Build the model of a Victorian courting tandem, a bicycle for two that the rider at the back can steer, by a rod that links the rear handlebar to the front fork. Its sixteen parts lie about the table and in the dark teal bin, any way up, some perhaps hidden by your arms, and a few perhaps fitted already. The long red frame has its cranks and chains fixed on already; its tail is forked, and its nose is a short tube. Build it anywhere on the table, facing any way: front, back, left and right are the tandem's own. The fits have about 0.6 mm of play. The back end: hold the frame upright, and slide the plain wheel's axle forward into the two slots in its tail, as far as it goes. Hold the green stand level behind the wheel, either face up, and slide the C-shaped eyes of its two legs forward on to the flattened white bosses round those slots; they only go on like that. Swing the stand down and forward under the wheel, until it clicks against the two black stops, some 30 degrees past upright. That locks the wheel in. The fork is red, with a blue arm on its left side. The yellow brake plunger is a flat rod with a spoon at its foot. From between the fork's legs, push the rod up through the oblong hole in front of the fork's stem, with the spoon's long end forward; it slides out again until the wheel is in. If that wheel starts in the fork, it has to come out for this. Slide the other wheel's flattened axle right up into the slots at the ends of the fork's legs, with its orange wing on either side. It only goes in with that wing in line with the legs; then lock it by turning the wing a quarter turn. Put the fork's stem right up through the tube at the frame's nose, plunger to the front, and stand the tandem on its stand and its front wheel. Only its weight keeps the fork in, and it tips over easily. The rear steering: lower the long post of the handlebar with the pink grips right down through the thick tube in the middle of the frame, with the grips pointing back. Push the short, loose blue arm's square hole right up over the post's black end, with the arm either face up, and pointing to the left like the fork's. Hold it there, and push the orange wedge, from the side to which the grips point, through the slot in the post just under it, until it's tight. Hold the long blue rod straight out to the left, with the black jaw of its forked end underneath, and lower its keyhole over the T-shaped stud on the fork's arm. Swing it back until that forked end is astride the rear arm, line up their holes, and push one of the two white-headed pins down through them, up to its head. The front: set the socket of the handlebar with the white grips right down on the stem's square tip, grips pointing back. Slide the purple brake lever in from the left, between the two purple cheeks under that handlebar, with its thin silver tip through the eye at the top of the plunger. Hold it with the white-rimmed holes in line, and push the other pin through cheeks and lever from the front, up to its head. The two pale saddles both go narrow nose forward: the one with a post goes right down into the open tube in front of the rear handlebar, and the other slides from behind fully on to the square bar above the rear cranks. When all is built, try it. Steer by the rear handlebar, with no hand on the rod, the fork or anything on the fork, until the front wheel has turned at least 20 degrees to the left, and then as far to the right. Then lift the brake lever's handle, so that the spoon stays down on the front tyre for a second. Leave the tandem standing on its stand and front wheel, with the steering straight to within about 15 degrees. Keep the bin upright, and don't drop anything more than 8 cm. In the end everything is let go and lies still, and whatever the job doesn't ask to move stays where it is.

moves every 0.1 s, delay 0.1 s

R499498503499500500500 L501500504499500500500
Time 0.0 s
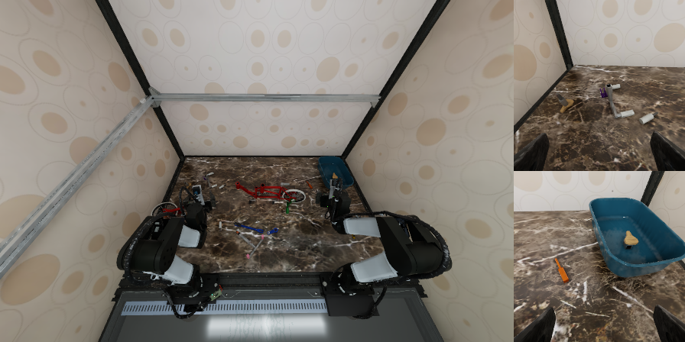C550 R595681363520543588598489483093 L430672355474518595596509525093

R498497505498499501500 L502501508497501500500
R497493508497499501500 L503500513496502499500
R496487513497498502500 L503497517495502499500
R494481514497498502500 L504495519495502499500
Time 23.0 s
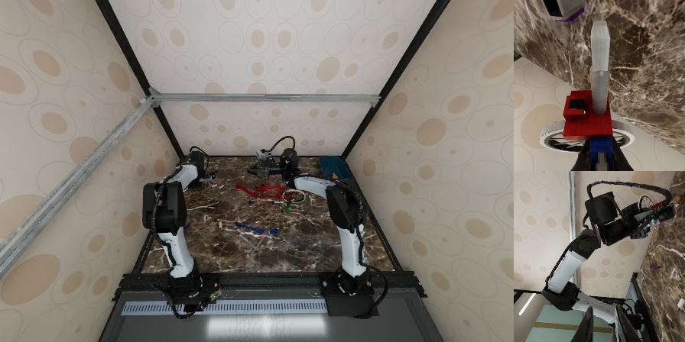C550 R488639363401498489496599512021 L409681377447578533522550416013

L513493531518510503490
L513489530518510503490
L513486530519509502490
L513484528519509502490
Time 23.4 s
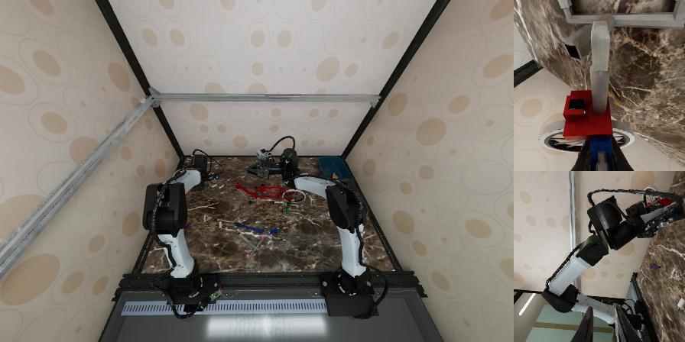C550 R488639363401498489496599512021 L412682382449573545514559420013

L513482526519509502490
L515480525520510502490
L516477526521510502490
L519471525524512502490
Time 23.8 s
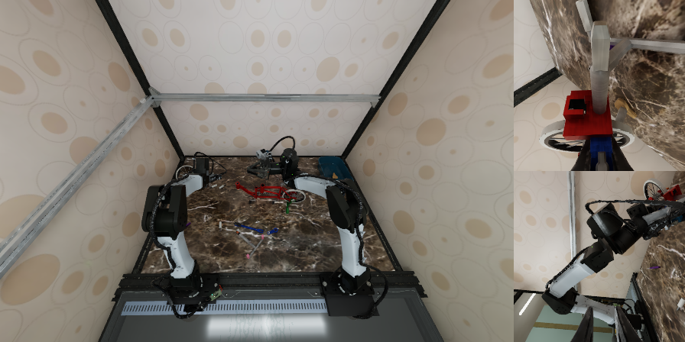C550 R488639363401498489496599512021 L416681386452565559505569428013

L522466524526513501490
L525459521528515501490
L528452521530517501490
L531446517531518500490
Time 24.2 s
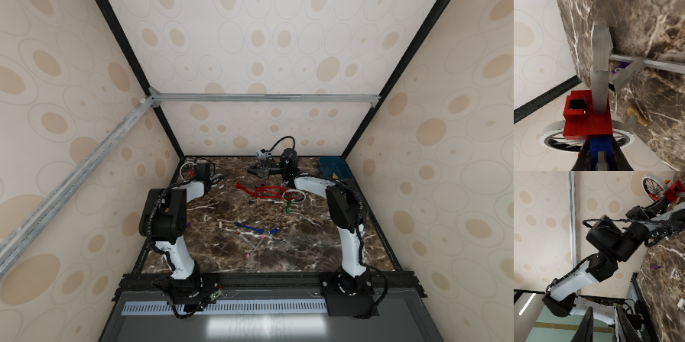C550 R488639363401498489496599512021 L421678387458555572497578438013

L533441513531520499490
L534438508531521498490
L535436504530522498490
L527447507525517498490
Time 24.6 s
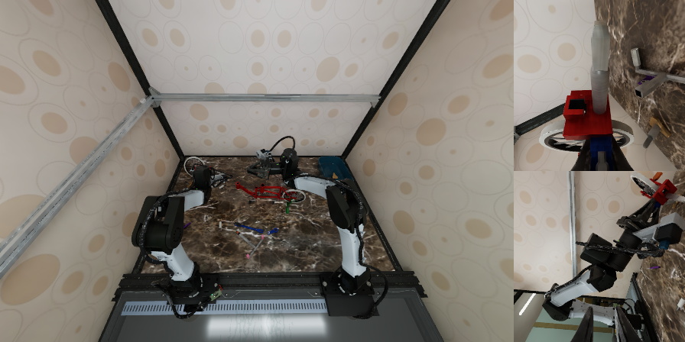C550 R488639363401498489496599512021 L429668386471540587488589456013

L529448503523518498490
L531449498522520497490
L528456496519518497490
L531452493519520497490
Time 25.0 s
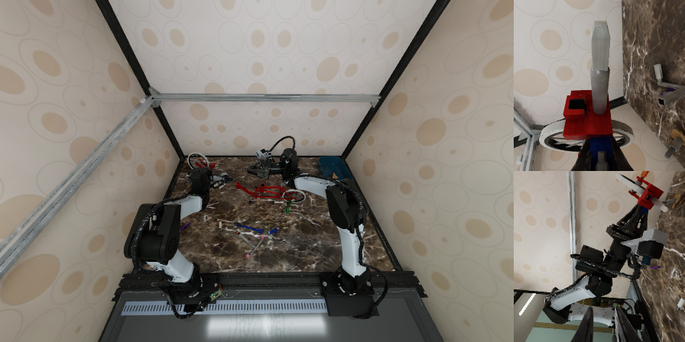C550 R488639363401498489496599512021 L435660384485528595485594470013

L533450491519522496490
L529457491517520497490
L531456487516522496490
L532457484516523496490
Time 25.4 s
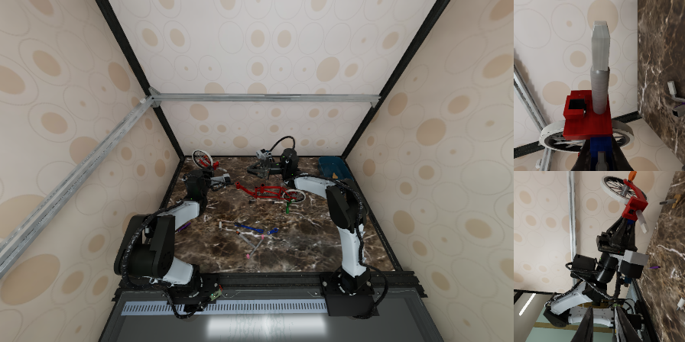C550 R488639363401498489496599512021 L442652380502519598484597481013

L529463485514521497490
L529462481513522496490
L530462477512523496490
L526467480511520496490
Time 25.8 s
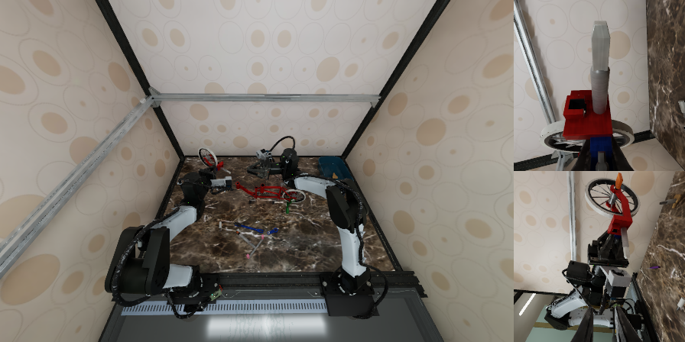C550 R488639363401498489496599512021 L450645374519513597484598490013

L527470476509522496490
L528476472507524496490
L525482474505521496490
L527483470504523496490
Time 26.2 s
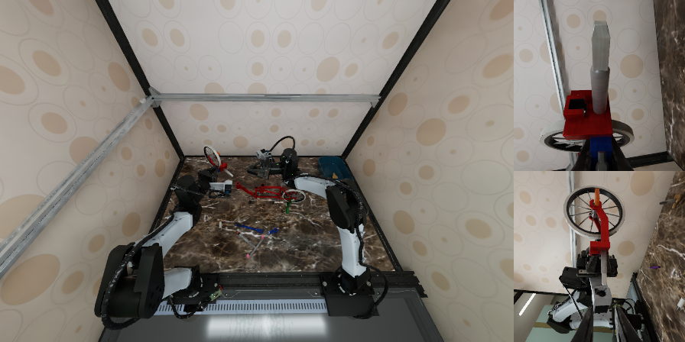C550 R488639363401498489496599512021 L457637366537505593486599500013

L529484468503524496490
L525489471502522496490
L526493468502523496490
L527497465501524497490
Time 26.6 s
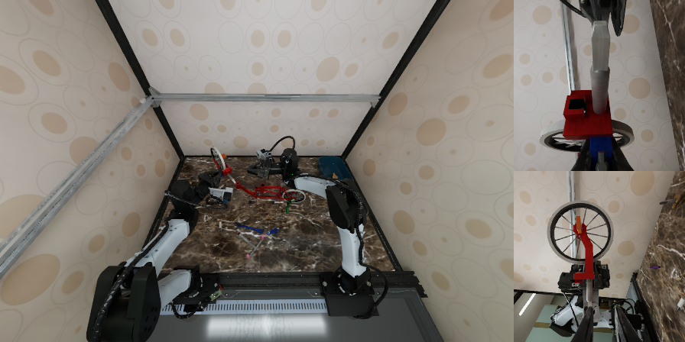C550 R488639363401498489496599512021 L463632357553501585489599506013

L522499471501520497490
L523503475502520498490
L523508481502518498490
L520510485502515498490
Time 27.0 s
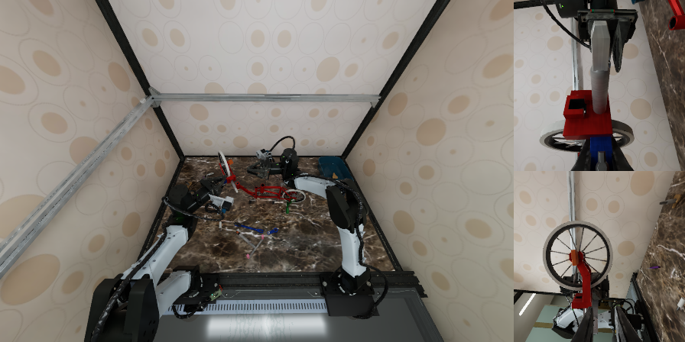C550 R488639363401498489496599512021 L470634348568500574492599507013

L517510493502511498490
L515509499503508498490
L513509502503506498490
L510508503503505498490
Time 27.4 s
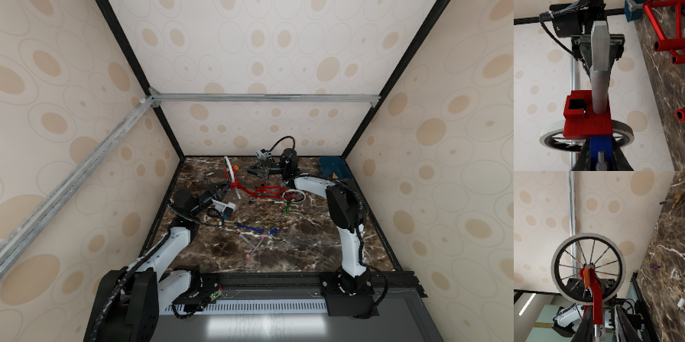C550 R488639363401498489496599512021 L474640346572501569493599507013

L507502502503504498490
L506500503504503498490
L506500502503503498490
L507504503502503498490
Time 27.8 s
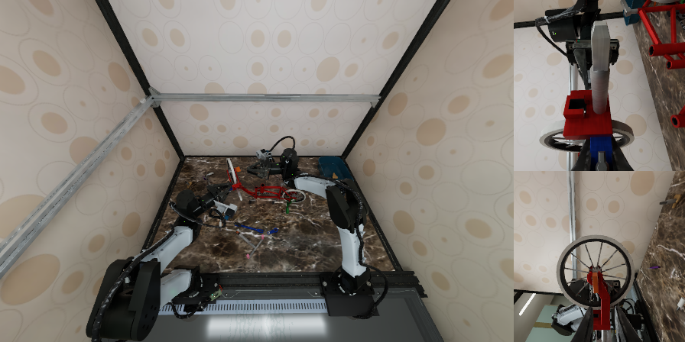C550 R488639363401498489496599512021 L475641346573499568493599509013

L506507503502502498490
L505506504
L504503504
L503498504502501498490
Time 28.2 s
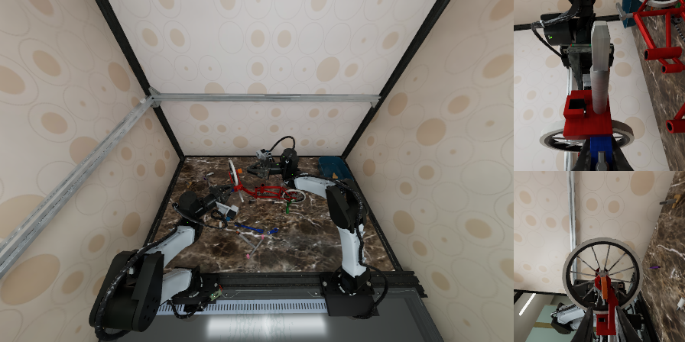C550 R488639363401498489496599512021 L476644346574500567493599508013

L502496503502502498490
L502497502
L502497502
L502497502
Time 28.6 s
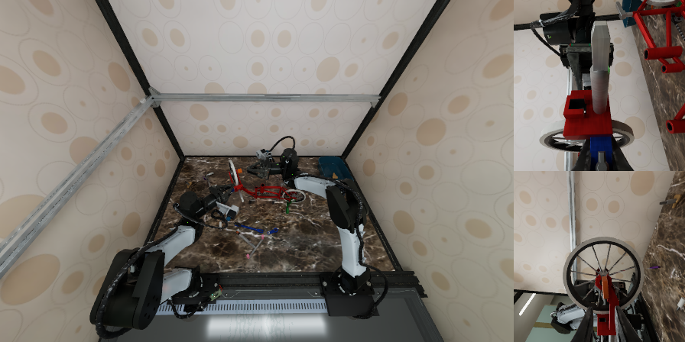C550 R488639363401498489496599512021 L476644346574499568493599508013

L502497502
L502496501
L502495500
L501495500
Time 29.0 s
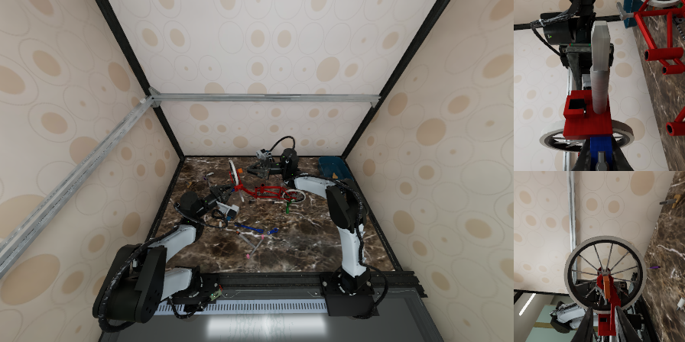C550 R488639363401498489496599512021 L477644347575498567495599509013

L501497501
L500498501
L500498502
L500498502
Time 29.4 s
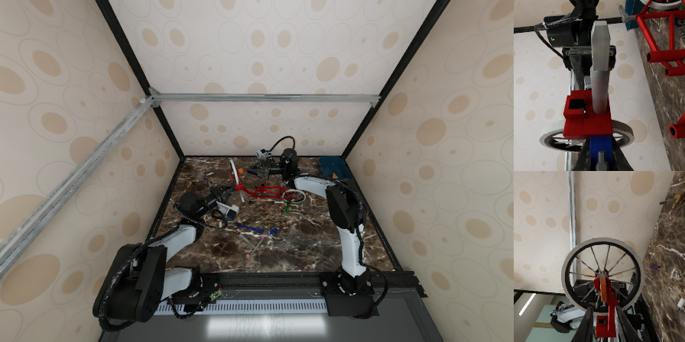C550 R488639363401498489496599512021 L477644346575497566495599510013

hold
hold
L499502501
L499502500
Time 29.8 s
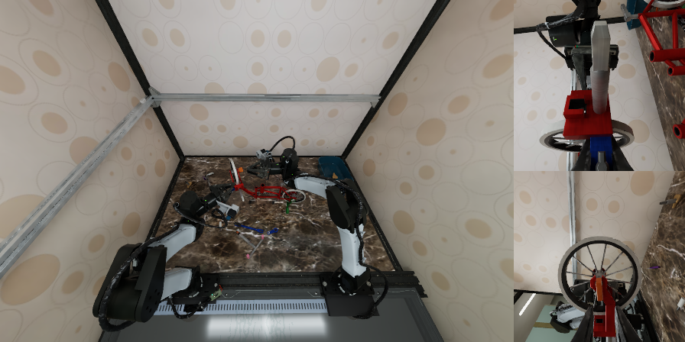C550 R488639363401498489496599512021 L477643347575497566495599511013

L499502500
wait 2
R496499499
R491498499
R486497499
R484497498
R486501500
R489507502
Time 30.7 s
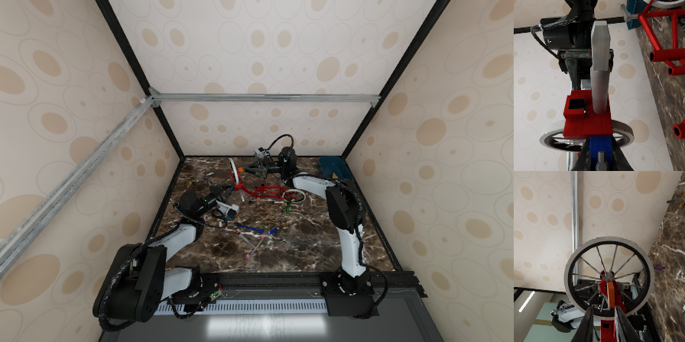C550 R485635362401497487495599514021 L477643347575497566495599510013

R490509504498502500500
R490508503498503500500
R488506502
R487504500
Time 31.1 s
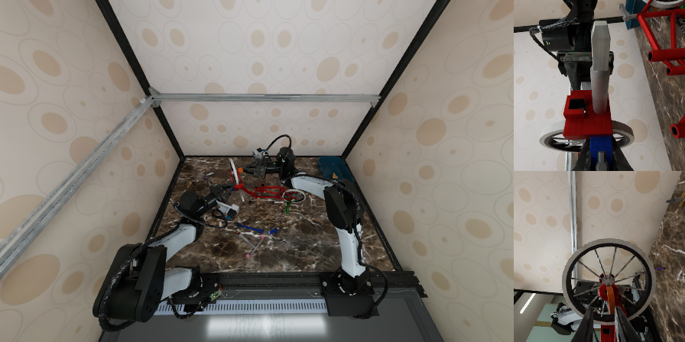C550 R484637362401497488496599512021 L477643347575498566495599509013

R488503501
R492503503
R494504504
R496504504
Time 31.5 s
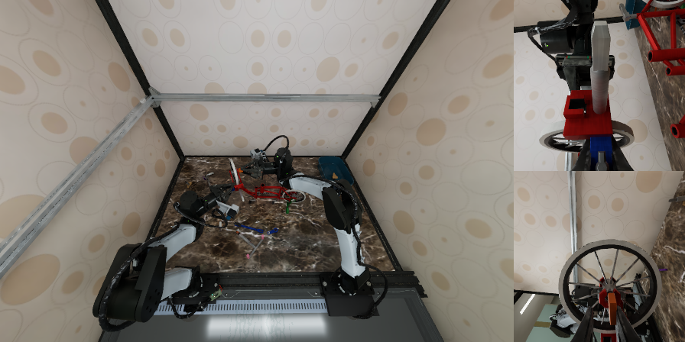C550 R481637362401497487495599512021 L477643347575498566495599509013

R496504503
R496504503
R496504503
R496504502
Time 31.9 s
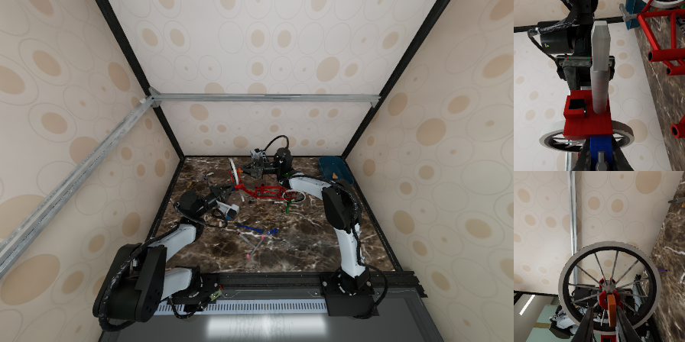C550 R481637362401497488496599512021 L477643347575498566495599509013

R498502501
hold
hold
hold
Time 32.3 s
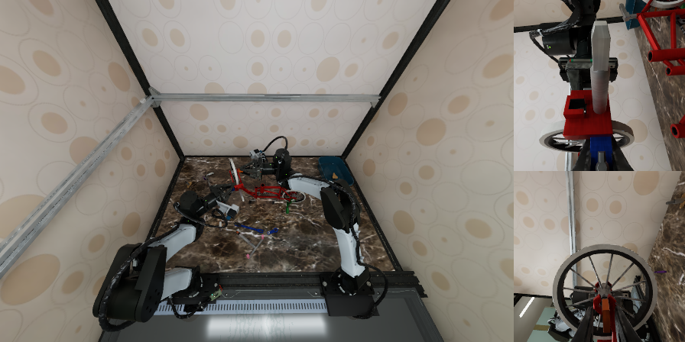C550 R480638362401497489496599512021 L477643347575498566495599509013

R501499500501499500478
R501499500501499500478
R500499500501499500494
R501499499501499500495
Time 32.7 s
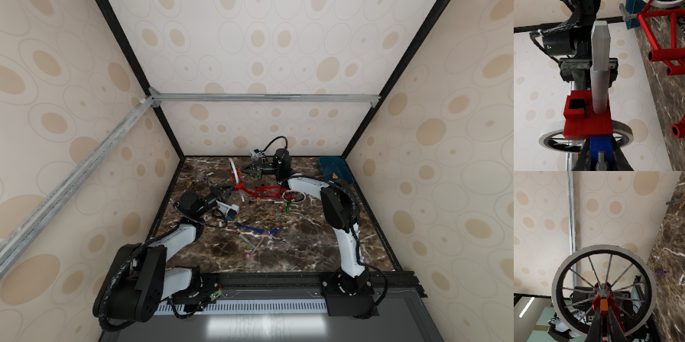C550 R480638363401497489496599512005 L477643347575497566495599510013

R501499499501499500495
R501499499501499500495
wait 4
R500500499499500500495
R500500499498500500495
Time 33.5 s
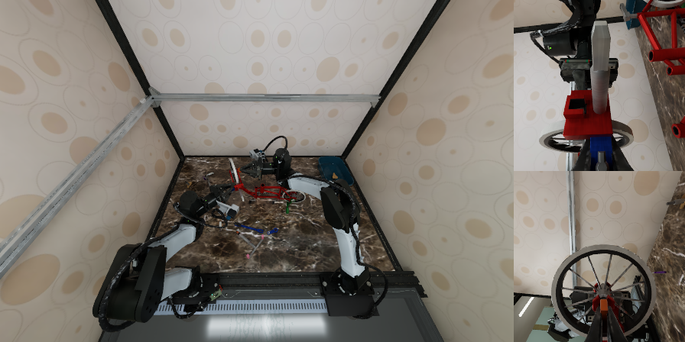C550 R480638363401497489496599512005 L477643347575497566495599510013

R500500500
R500500502
R499499503
R498499504
R498500504
R498500504
R499501504
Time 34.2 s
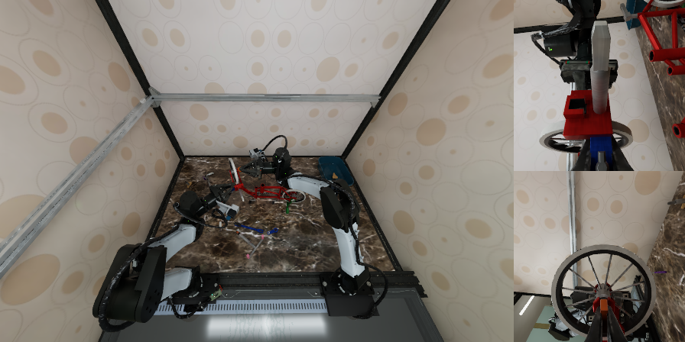C550 R480637363401497488496599512005 L477643347575497566495599510013

R499500503
R499501502
R499501502
R499501502
R499501502
hold
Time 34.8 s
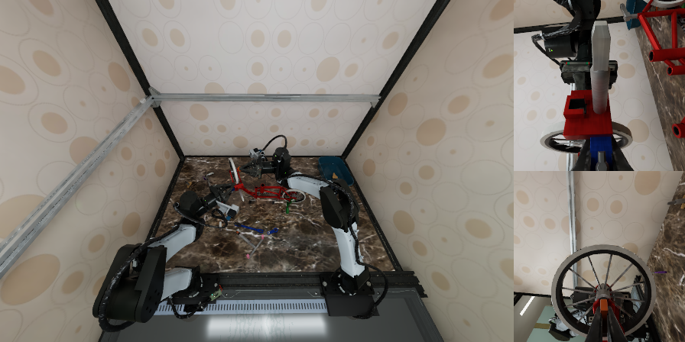C550 R480637363401497488496599511006 L477643347575497566495599510013

hold
hold
hold
R500500504
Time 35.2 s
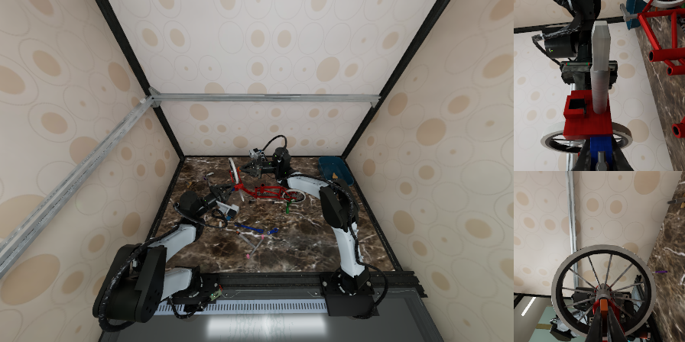C550 R480638364401497488496599510006 L477643347575497566495599510013

R499499506
R498499508
R498499509
R497499510
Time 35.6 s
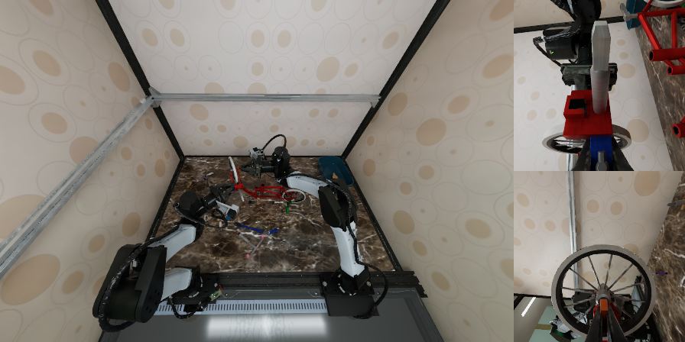C550 R479637365401497488496599511006 L477643347575497566495599510013

R497499510
R496499512
R495499514
R495499517
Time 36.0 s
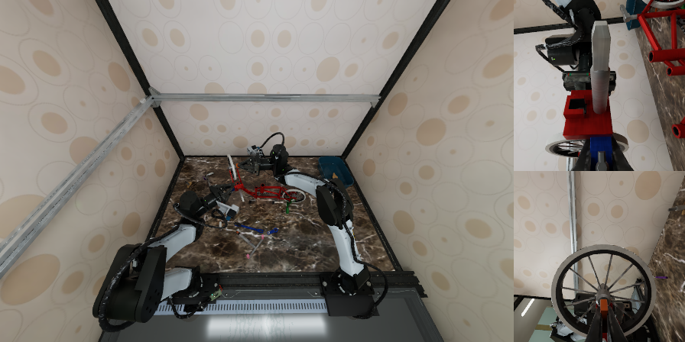C550 R476636369401496488495599512006 L477643346575497566495599510013

R496499518
R498501513
R499502511
R499502509
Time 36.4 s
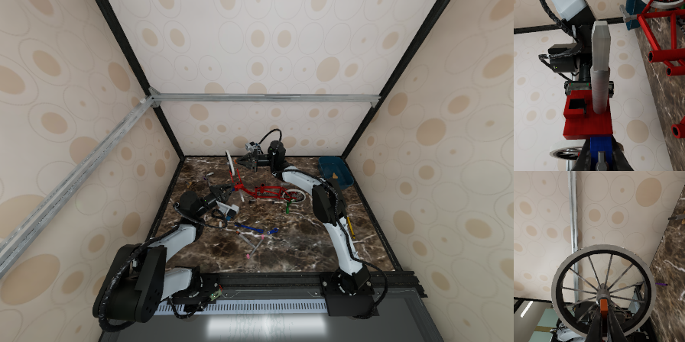C550 R475636374401496489495599512006 L477643346575497566495599510013

R499500510
R501500507
R501501506
R501501506
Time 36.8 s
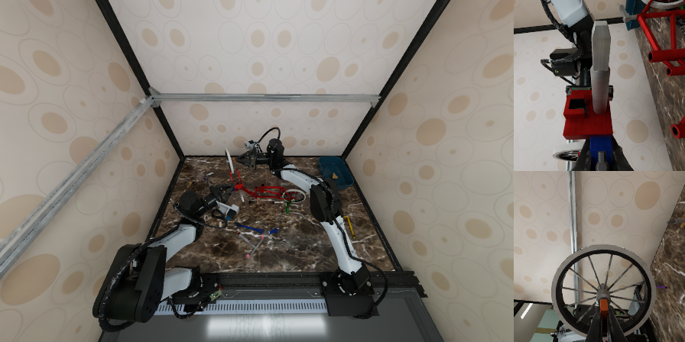C550 R473635377401497489495599511006 L477643346575497566495599510013

R499500507
R499501507
R501501505
R503502502
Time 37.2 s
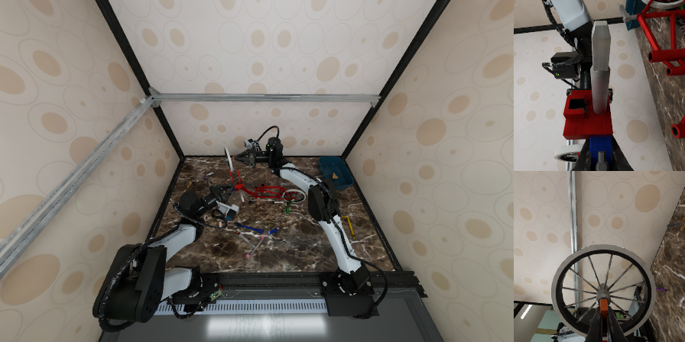C550 R472635379401496489495599511006 L477643346575497566495599510013

R503502500
R503501500
R503500499
R503500499
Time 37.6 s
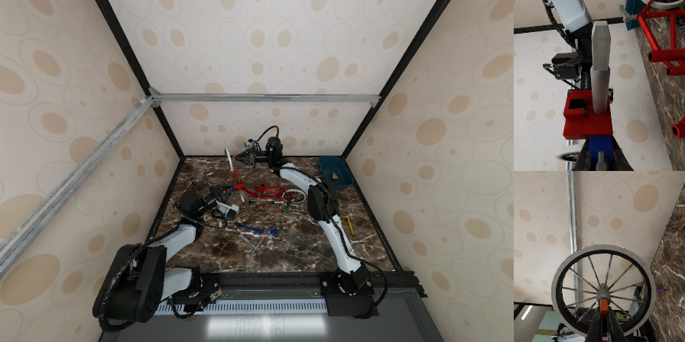C550 R472636379401497489496599510006 L477643346575497566495599510013

R502500499
hold
hold
hold
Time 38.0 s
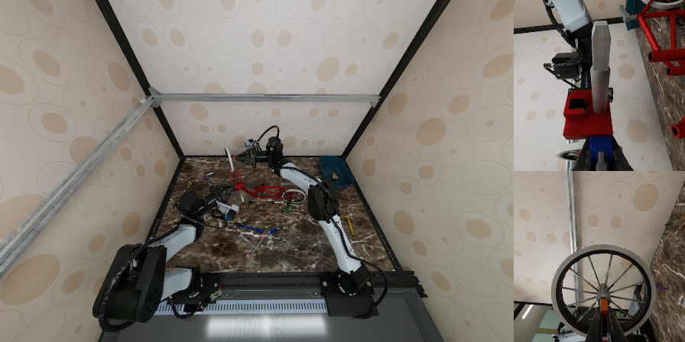C550 R473636379401497488496599510006 L477643346575497566495599510013

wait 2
R505500506500504499495
R509500512501507498495
R516502520501511496495
R522501526502515494495
R529499529503518492495
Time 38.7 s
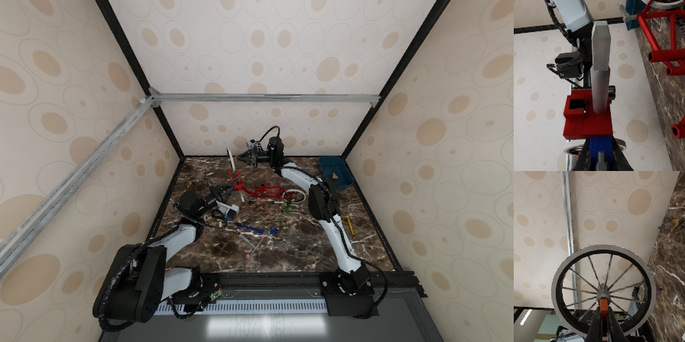C550 R476640384400501495501600508006 L477643346575497566495599510013

R533493529505519490495
R537487526507519489495
R539485524509519488495
R533487517508515489495
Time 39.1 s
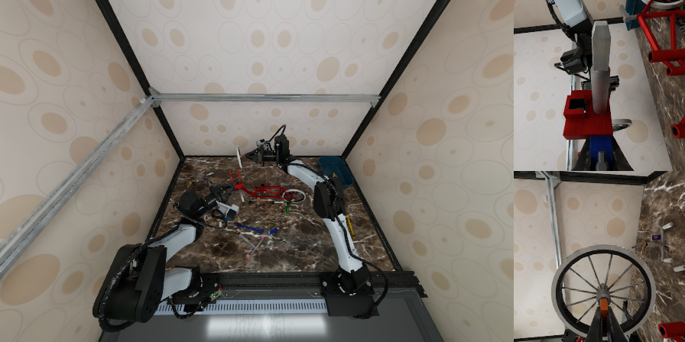C550 R485644393401511511512599506006 L477643346575497566495599510013

R534493514507514487495
R536498512506513486495
R533498508505512487495
R538497507506511485495
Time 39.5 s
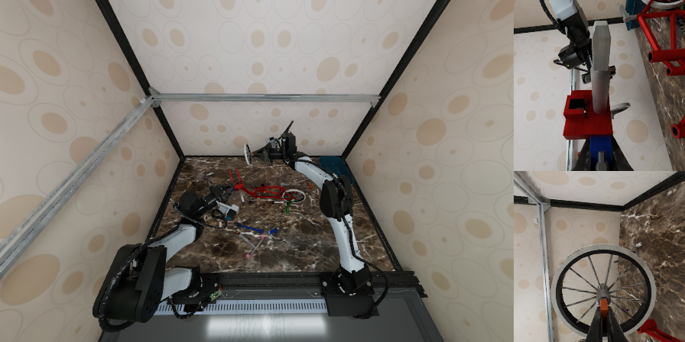C550 R497648400407525527527596504006 L477643346575497566495599510013

R541495505506511484495
R538493502506509485495
R541495499505509484495
R542497497505508483495
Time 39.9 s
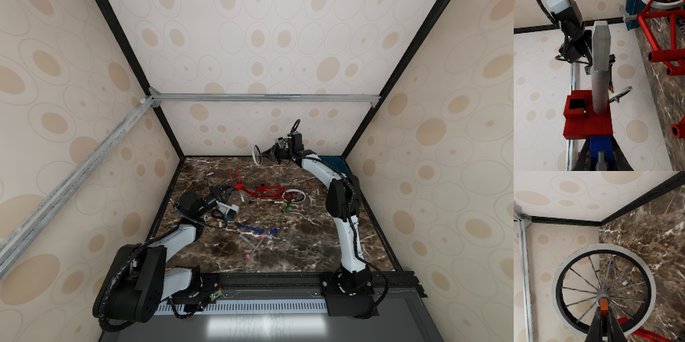C550 R509651403415538536542591502006 L477643346575497566495599510013

R539498495504507483495
R541498493504506482495
R543499490503505481495
R542499488502504482495
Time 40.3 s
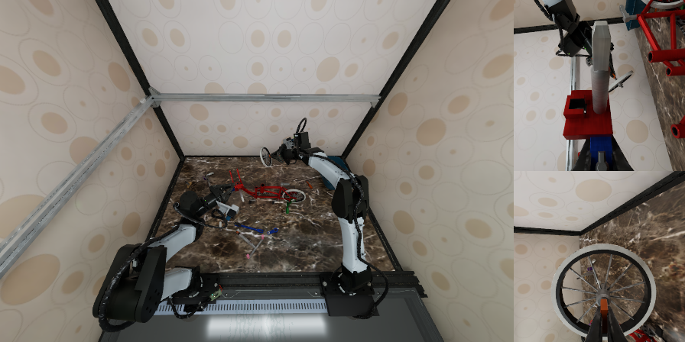C550 R520655403424550542555584498006 L477643346575497566495599510013

R544499485501503482495
R544500482500502481495
R542500480500501481495
R542500477499500481495
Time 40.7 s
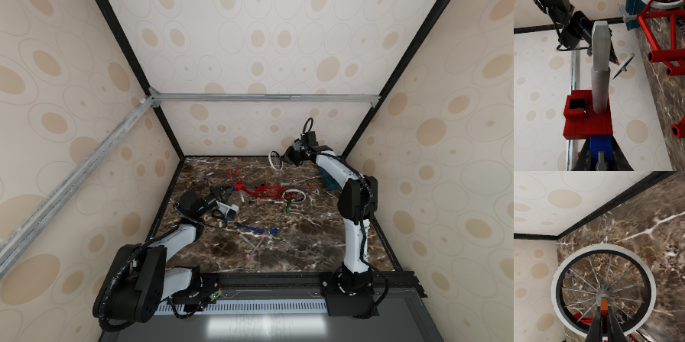C550 R533658401436564544568573493006 L477643346575497566495599510013

R543500474498499481495
R543500473497499481495
R543499470496498481495
R542499467496497481495
